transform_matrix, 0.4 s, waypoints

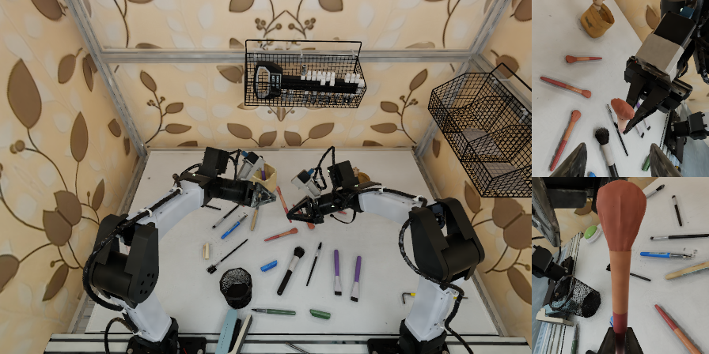R 327 -18 149, -10 93 -36, 81 -14 -57, 8. L 352 49 202, 13 -88 -45, -61 -43 67, 51. Camera -141 44 857, 66 1 -75, 1 -100 -1
right matrix: 0.579 0.809 -0.101 0.327 0.350 -0.135 0.927 -0.018 0.736 -0.572 -0.361 0.149; gripper: 0.008
left matrix: 0.786 -0.605 0.128 0.352 -0.187 -0.430 -0.883 0.049 0.590 0.670 -0.451 0.202; gripper: 0.051

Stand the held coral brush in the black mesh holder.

right matrix: 0.566 0.818 -0.100 0.329 0.349 -0.128 0.928 -0.017 0.747 -0.560 -0.358 0.151; gripper: 0.000
left matrix: 0.785 -0.598 0.161 0.362 -0.165 -0.453 -0.876 0.038 0.597 0.661 -0.454 0.199
